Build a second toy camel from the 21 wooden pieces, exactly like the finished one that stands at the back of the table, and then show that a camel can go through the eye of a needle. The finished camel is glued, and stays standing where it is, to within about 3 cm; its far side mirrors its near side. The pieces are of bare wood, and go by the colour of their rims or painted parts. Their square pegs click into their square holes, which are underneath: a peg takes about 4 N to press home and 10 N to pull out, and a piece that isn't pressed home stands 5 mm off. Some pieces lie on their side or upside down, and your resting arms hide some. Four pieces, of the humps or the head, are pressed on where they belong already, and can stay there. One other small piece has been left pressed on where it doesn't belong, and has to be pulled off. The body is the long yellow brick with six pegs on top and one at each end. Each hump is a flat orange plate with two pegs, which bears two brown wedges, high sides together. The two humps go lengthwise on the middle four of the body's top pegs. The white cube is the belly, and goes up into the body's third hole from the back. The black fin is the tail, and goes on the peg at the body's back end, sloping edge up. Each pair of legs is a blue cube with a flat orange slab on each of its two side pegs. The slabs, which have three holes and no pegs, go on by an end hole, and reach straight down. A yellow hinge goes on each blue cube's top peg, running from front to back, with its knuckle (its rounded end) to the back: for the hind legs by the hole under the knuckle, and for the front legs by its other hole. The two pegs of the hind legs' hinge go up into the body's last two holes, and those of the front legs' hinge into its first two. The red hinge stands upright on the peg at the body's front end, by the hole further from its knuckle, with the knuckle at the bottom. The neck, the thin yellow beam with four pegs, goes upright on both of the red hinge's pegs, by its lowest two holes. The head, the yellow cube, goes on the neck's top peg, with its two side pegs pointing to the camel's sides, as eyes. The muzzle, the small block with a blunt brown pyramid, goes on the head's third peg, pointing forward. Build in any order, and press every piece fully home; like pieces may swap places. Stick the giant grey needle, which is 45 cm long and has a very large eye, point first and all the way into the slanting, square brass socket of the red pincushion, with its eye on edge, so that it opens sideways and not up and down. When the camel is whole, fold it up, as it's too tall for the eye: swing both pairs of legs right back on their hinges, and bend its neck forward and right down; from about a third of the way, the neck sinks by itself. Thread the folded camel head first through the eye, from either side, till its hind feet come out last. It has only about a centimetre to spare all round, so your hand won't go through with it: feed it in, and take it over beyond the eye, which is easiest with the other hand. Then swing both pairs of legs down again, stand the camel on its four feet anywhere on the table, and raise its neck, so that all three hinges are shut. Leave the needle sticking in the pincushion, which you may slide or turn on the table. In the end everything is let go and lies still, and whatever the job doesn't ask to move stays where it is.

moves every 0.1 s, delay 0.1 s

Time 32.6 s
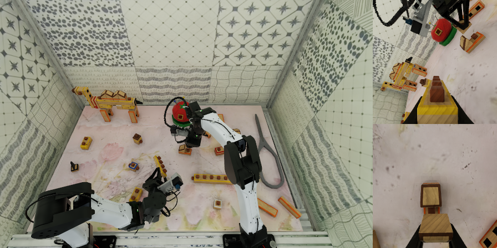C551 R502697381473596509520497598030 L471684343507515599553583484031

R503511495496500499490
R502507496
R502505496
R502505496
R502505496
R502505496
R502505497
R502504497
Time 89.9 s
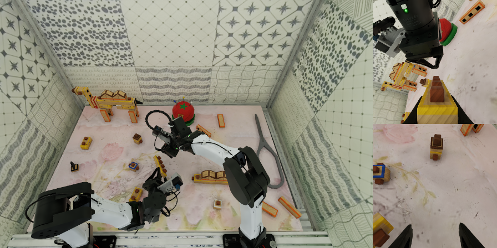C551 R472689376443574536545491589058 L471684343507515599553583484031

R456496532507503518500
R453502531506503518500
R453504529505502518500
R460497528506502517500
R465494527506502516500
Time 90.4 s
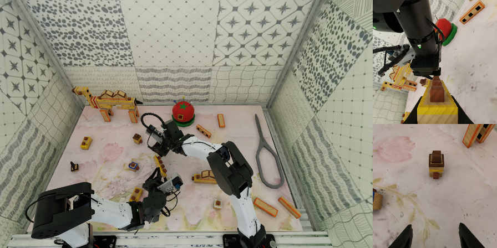C551 R457699384434565538549498587058 L471684343507515599553583484031

R469492525506502514500
R470492523506501513500
R477490517506500510500
R482493514506500508500
R485493514506501507500
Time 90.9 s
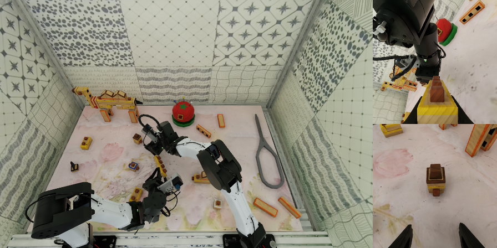C551 R450702388429559539550502587058 L471684343507515599553583484031

R485493515506501506500
R486495514506501505500
R488494513505500505500
R489493513506501505500
R489494513506501505500
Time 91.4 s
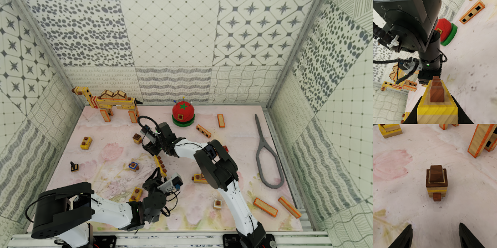C551 R448705389428558539549503587058 L471684343507515599553583484031

R488495513506501505500
R489493512506501504500
R491491511505501504500
R493488511505501504500
R494487512506501504500
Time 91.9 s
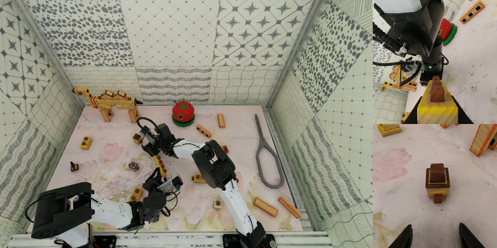C551 R446707390428557539549503587058 L471684343507515599553583484031

R494488511505501504500
R494489511505501504500
R494489511505501504500
R494489511505501504500
R494489511505501504500
R494489511505501504500
R495490509505501503500
R498494506504501502500
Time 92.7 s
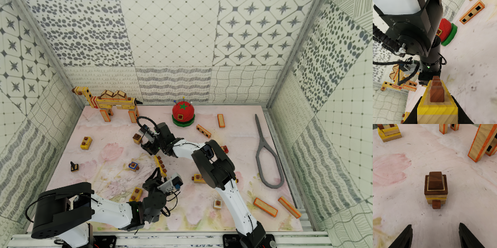C551 R445704392426554541549502587058 L471684343507515599553583484031

R500497504
R501499503
R501501502
R501501502
R502502502
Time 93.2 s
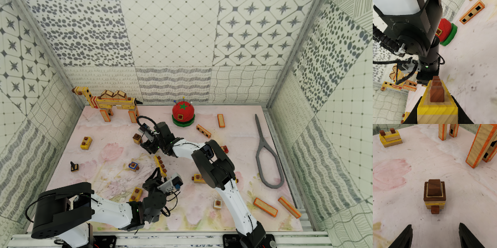C551 R444703392426552542549501587058 L471684343507515599553583484031

R502502502
R502502501
R502502502
R502502501
R502502501
R502502501
R502502502
R502502501
R502502501
R496504504 L495504497
R491505506500500500500 L490508494
R485507509 L490507490498501495490
R483510508500500500500 L493502488497502490490
R483511507 L500495486495503484490
R483513507 L503494483493503481490
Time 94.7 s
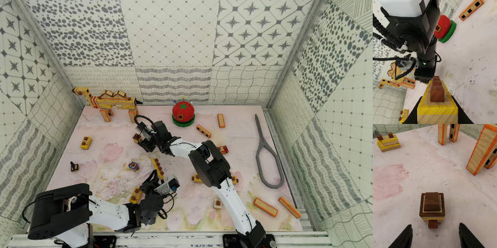C551 R439704396424549542549500587058 L468684341509516598558579482031

R485513507499501498500 L505497481490504480490
R487512507 L506499479488504479490
R491511505 L508498480486503479490
R493510504499501498500 L509496480486502478490
R497508501 L509496482485501480490
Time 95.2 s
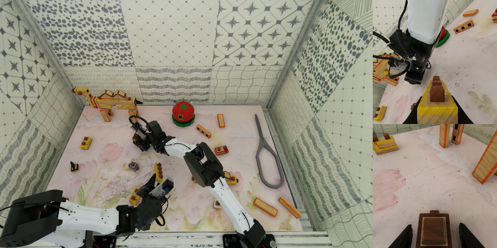C551 R432707399424549543549500587058 L471680334518524595577557471031

R500507500 L507498483485501482490
R501504499499501498460 L506498486486500484490
R500502500499501499460 L506497487487499486490
R500494499499501499461 L508494494490499489490
R500486499499501499470 L509490499492499492490
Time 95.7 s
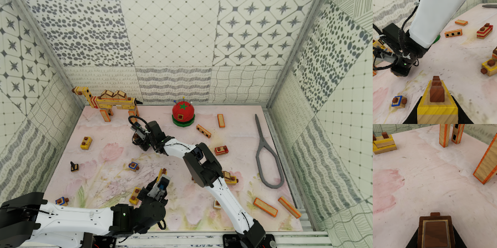C551 R432708399424549543549500587031 L474678329524533591587534465031

R503475496499500500470 L509489504495500495490
R506463492498499501470 L508489507496500498490
R513455483496498502490 L504493506
R520448475494496504490 L502497504
R521448476495496506490
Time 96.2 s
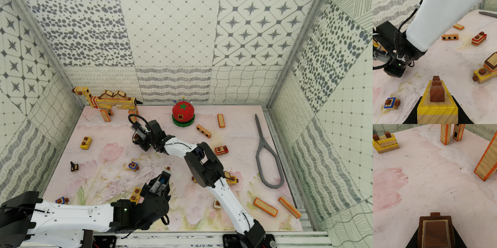C551 R435704395424552539548504588031 L477674331526535590589527463031

R522450475495495507490
R525457473494495507490
R530460472492495507490
R523464482495497507490
R522461481496496508490
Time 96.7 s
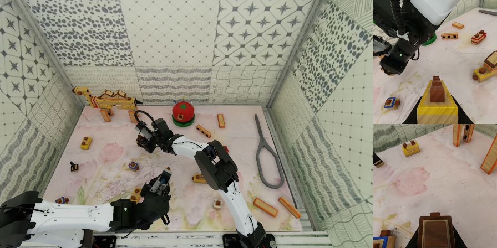C551 R443693384420551530543515589031 L477674331526536589589528463031

R523461476495496508490
R529461469493495508490
R522463478495496507490
R522461479496495508490
R525465475494495507490
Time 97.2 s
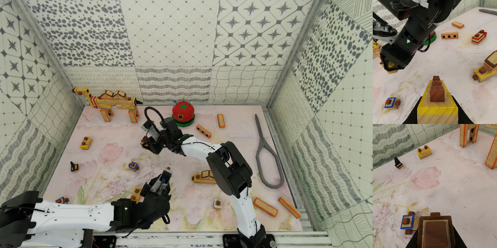C551 R450683377415547523537524589031 L477674331526537589588528463031

R531469467491494507490
R525471474494496506490
R524470473494495506490
R526471470492495506490
R532472465490494506490
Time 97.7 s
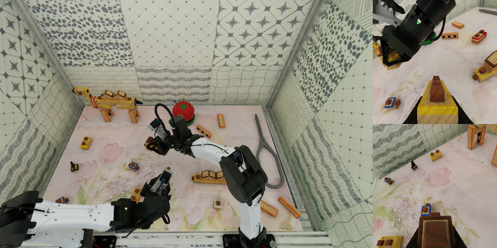C551 R458676367411543515531534589031 L477674331526537589588528463031

R526475472492495505490
R525474471493495505490
R526476467491494506490
R532477461489494506490
R525480470492495505490
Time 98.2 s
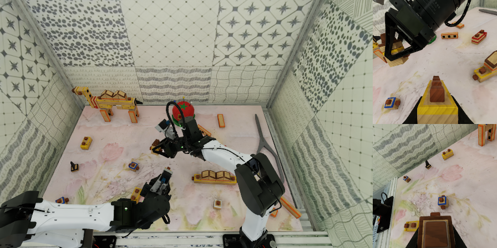C551 R467668357408538506525545586031 L477674331526537589588528463031

R524478469492495505490
R525479466491494505490
R527483465490494504490
R526481466491494505490
R522483468492495505490
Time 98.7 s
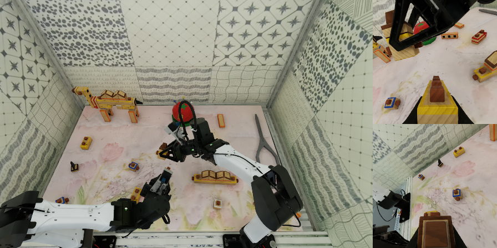C551 R475660348406533499518552583031 L477674331526537589588528463031

R521488469491495504490
R517491475493496503490
R513494478494497502490
R509498479495497501490
R508500479495498501490
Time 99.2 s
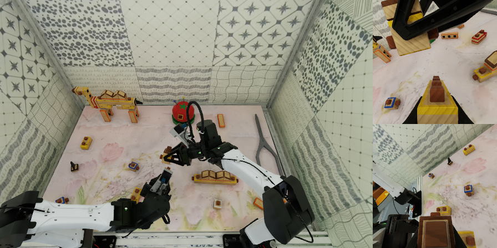C551 R479658342405529494513558580031 L477674331526537589588528463031

R507500480496498501490
R506498483497498502490
R504497486
R501498486
R500500485
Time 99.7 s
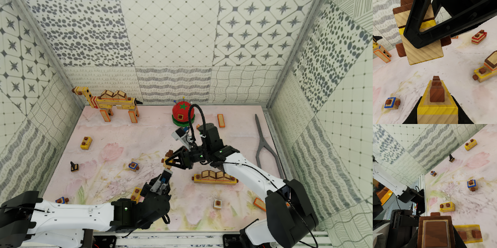C551 R480659339405529493513562578031 L477674331526537589588528463031

R500498486
R502496489
R503495492
R503495492
R503496492
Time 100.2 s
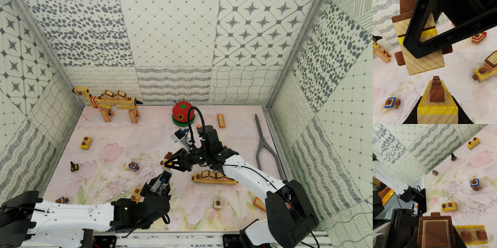C551 R479660337404528492512562578031 L477674331526537589588528463031

R503497492
R503497492
R503497492
R504497492
R504497492
R503497493
R502498494
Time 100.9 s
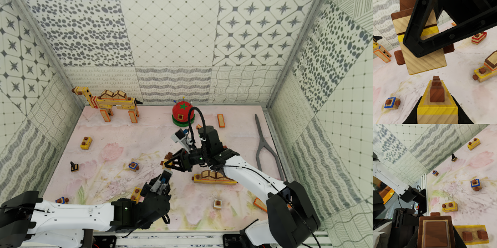C551 R479659337404528492512562578031 L477674331526537589588528463031

R502499494
R502499494
R502499495
R502499495
R502499495
R502499495
R502499495
R502499495
R501499496
R501499498
hold
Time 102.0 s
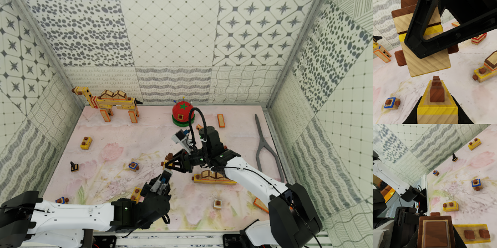C551 R479659336404527492511561578031 L477674331526537589588528463031

hold
R499503496501500501490
R497506493501501501490
R496507492
R495504496
R496502500502502501490
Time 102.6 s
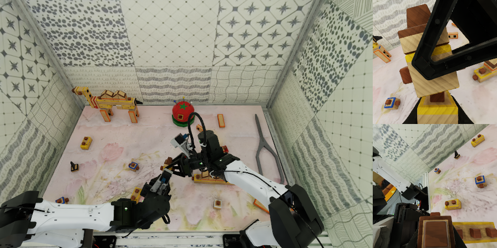C551 R479661332404527491510562578031 L477674331526537589588528463031

R496502501502502501490
R497504499500502500490 L501498500501500499490
R498505497 L501496501501500497490
R499508496497501498490 L501494501502500497490
R500511496496500497490 L501492502502499496490
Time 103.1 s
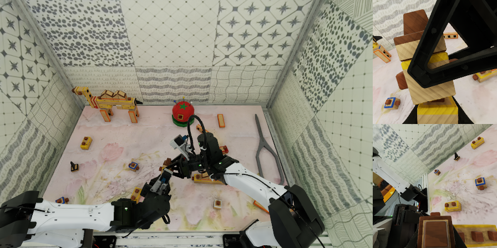C551 R478662332404526493510560579031 L477674331526537589589528463031

R502517497494500495490 L500488503503498495490
R505524497492501494490 L499483505504496493490
R506527498491502493490 L497481506505495493490
R507531498490503491490 L496479507506494492490
R507531498487504495490 L496479507506494492490
R507531498483506499490 L496479506506494492490
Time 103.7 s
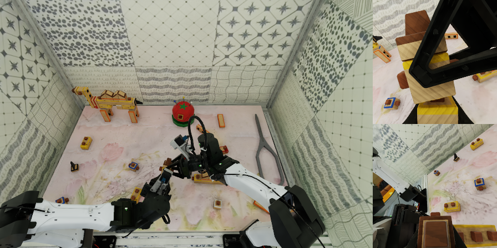C551 R478662333403525494511560579031 L477674331526536590589528463031

R506531496480506502490 L497478507506494491490
R504527495478505504490 L497477507506494491490
R503525495478504505490 L498478506505495491490
R502522494479503505490 L498480506505495492490
R501519492482501505490 L499481505505496492490
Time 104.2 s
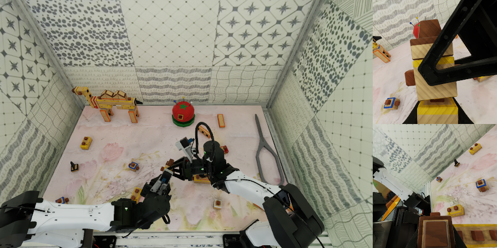C551 R479664333401512499508569572031 L478675331526537589588529462031

R500517491484499504490 L501482505504497492490
R498516487487496502490 L502481505504497491490
R496515484489494500490 L503481505504497490490
R496518481490492497490 L504478506504496489490
R495520479490491496490 L504476506504496488490
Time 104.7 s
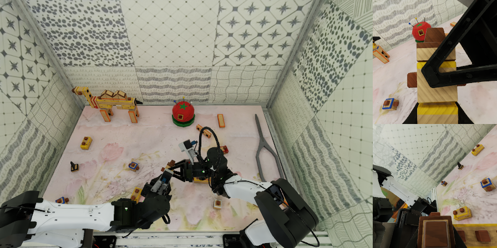C551 R480664332400505501504575566031 L478674331527537589588527462031

R495523477490490495490 L504475507505496488490
R495524475489489495490 L504473507505496487490
R496526473488488494490 L505471508505496486490
R495528471488487494490 L505468508505495484490
R495528471488487493490 L505468508505495484490
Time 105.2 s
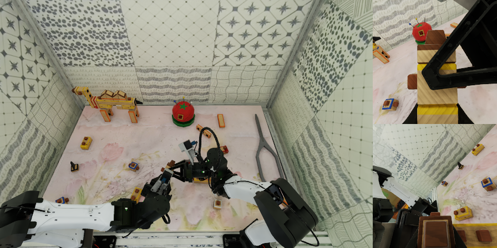C551 R479664332400505501504576565031 L478674331527536589588527462031

R496528471488487493490 L505468508505495484490
R496528471488487493490 L505468508505495484490
R496528471488487493490 L505468508505495484490
R496528471488487493490 L505468508505495484490
R496528471488487493490 L505468508505495484490
R496528471488487493490 L505468508505495484490
R496528471488487493490 L505468508505495484490
R496528471488487493490 L505468508505496485490
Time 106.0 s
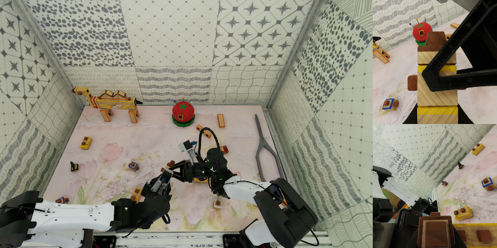C551 R479664332400505501504576565031 L478674331527536589589527462031

R496528471488487493490 L505468508505496485490
R497520479492491495490 L502477506504496489490
R499512487495495497490 L499486504503497494490
R499508491497497498490 L497490503502498496490
R500505495498499499490 L495494502502498499490
R500506495 L495495501501498499520
R500506495498498499490 L495495501501498499520
R500506494497498499490 L492498494501498500518
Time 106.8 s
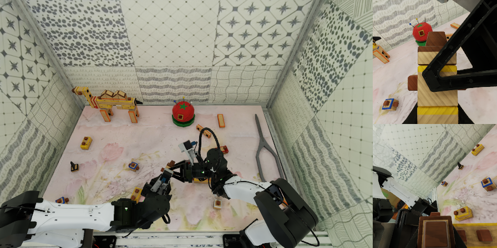C551 R479665331400505500504576565031 L478674331527536589589527463049

R499503498 L489500487
R499502500 L479500483500499501500
L469501482
R502501507501502498490 L456501492499499503500
R504500513503503497490 L447502501499499505500
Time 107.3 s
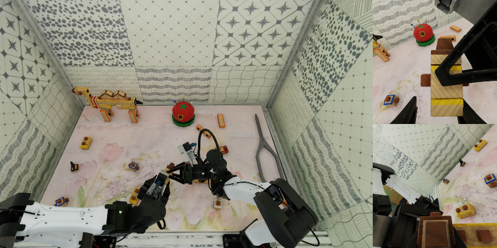C551 R478665328400505497502577564031 L475672326532536588589521459050

R507501518503505497490 L450502507500496507500
R512504525505507495490 L444502514503493510500
R515506529506507493490 L449504515503494511500
R518499535511507492490 L460507509502500511500
R521490541515508491490 L467507506501502510500
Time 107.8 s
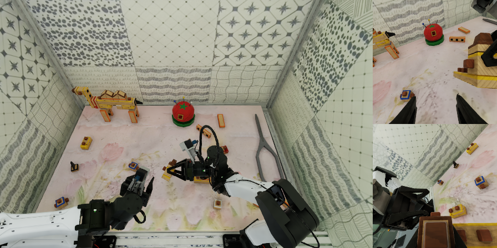C551 R482666337401511505511574566031 L458667331527534590592520466051

R516490530513506493490 L481510501500504509500
R520493526513505492490 L490516497497505510500
R524497527513505490490 L495520493494505510500
R527496531513506490490 L495520493493504509500
R531495530514505490490 L494520492491504508500
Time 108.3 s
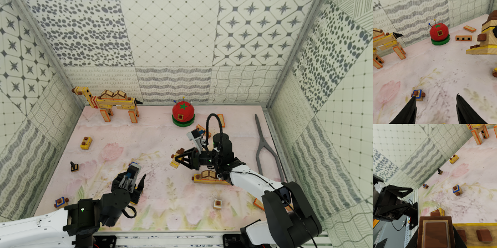C551 R491664349403520516525562574031 L453667331527536589590524463051

R533498526514504489490 L494518492490503507500
R533500522513503489490 L494515492489503506500
R535502520513502488490 L493516491487502505500
R537505518513502488490 L492518489485502505500
R536506516511501489490 L491519489485501505500
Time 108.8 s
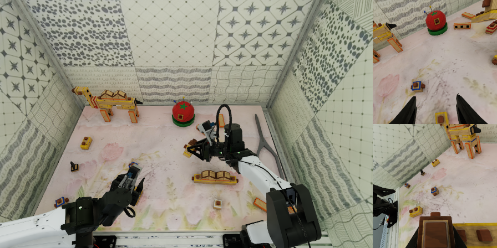C551 R504664359408530527538546580031 L452670330527547584588523459051

R537510514510500489490 L490521487482501506506
R538513513509499489490 L489524486480500506506
R536514511508499490490 L489523486480500506500
R537517509508499490490 L489524485480500505500
R537517506508498491490 L488524484479499505500
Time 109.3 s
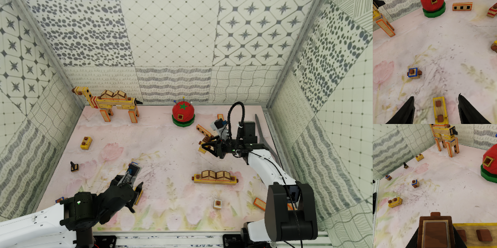C551 R519669364415539534547532582031 L449675327523563574588518456056

R536516506508498492490 L489523484480499505500
R536517504508497492490 L489522483480498504500
R536518502508496493490 L489522483479498504500
R535518502508496494490 L488521483479497504500
R535521499508496495490 L489519484480497503500
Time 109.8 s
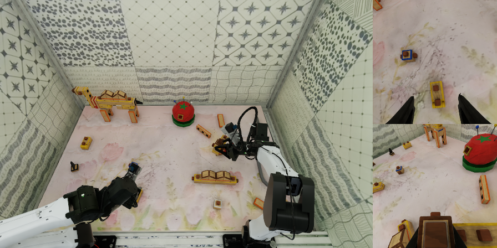C551 R535677367420546539552519584031 L447682324517579559590512457056

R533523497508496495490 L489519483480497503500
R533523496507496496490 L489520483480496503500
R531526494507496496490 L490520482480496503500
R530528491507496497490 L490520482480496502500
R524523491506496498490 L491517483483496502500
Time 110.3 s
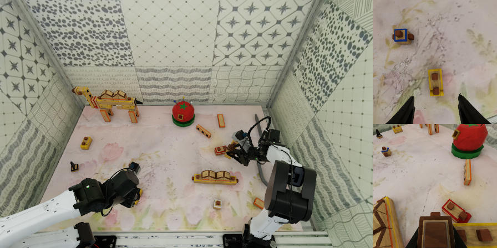C551 R549688366425550543552506585031 L444687322513589543592505462056

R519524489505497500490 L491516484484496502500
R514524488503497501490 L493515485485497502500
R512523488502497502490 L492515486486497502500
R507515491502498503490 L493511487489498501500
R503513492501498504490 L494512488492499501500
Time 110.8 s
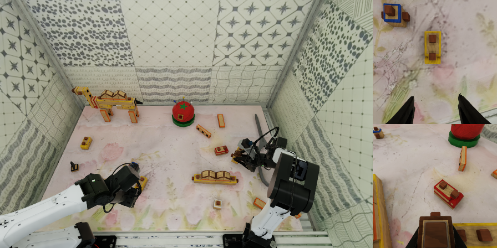C551 R557696364426551544550498586031 L443692320511595531594500467056

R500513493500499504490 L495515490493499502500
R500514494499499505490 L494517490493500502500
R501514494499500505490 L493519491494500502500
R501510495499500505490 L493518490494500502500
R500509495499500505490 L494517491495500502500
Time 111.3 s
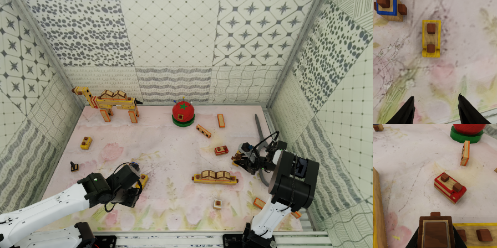C551 R557701363426551544549496587031 L443694320511595528595498468056

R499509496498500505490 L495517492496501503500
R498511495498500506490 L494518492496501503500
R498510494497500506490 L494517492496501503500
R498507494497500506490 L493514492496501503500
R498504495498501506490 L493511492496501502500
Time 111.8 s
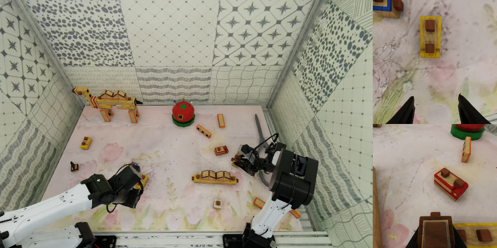C551 R558703364426551544549496587031 L444697320511595528595498468056

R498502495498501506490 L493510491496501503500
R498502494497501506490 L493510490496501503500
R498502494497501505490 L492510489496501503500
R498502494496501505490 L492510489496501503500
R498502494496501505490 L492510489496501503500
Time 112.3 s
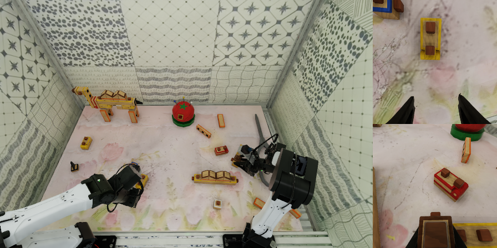C551 R557704364426550545549494587031 L444697320511595528595498469056

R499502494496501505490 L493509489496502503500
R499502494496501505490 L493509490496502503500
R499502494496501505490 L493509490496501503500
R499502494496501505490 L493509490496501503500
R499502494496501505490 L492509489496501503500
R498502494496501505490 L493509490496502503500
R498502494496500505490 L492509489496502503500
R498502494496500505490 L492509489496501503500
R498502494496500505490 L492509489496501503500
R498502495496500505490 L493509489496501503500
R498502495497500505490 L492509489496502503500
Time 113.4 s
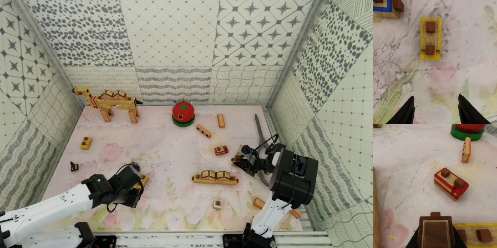C551 R557704363426550544549495587031 L444697320511595528595498469056

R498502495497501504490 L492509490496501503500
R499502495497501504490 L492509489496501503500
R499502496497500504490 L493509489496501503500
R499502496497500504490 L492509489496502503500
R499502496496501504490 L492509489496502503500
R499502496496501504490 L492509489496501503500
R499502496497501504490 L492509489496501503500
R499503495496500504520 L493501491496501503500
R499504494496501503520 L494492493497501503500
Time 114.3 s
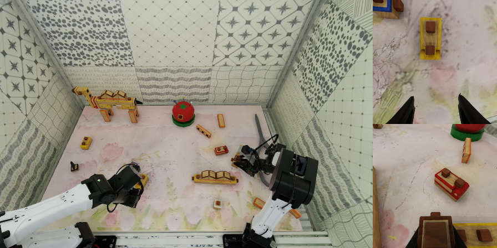C551 R557704363425549545549495587032 L444697320511595528595498469056

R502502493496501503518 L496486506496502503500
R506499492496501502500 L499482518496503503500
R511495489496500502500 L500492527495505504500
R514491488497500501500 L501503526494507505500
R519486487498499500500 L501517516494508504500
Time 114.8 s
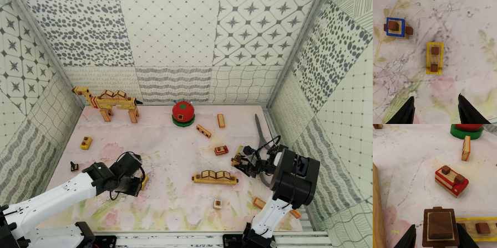C551 R560703362426550545550496587049 L445692331510596527595499470056

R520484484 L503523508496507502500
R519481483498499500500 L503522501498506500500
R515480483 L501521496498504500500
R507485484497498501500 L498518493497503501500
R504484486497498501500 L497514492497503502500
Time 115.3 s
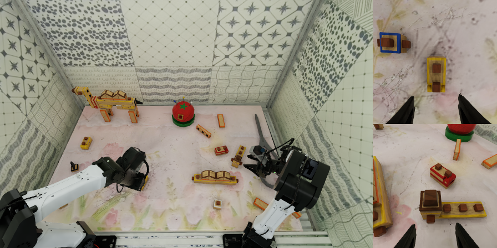C551 R569696359427550547551494586049 L446697335510596527594499467056

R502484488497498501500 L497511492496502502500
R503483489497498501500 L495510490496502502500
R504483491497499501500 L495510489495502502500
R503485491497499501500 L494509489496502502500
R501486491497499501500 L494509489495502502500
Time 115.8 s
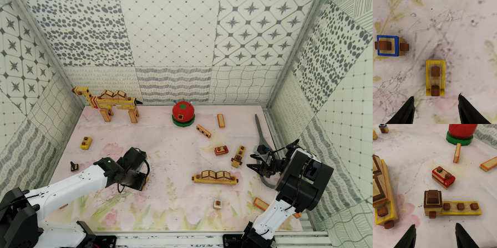C551 R570692357426549546549494587049 L447697336511595528594499466056

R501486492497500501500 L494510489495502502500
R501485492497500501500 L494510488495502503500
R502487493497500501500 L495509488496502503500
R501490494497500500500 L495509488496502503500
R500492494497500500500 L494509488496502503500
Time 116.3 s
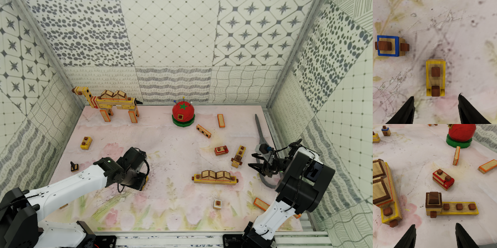C551 R571689357426549546549494587049 L447697336511595528594499466056

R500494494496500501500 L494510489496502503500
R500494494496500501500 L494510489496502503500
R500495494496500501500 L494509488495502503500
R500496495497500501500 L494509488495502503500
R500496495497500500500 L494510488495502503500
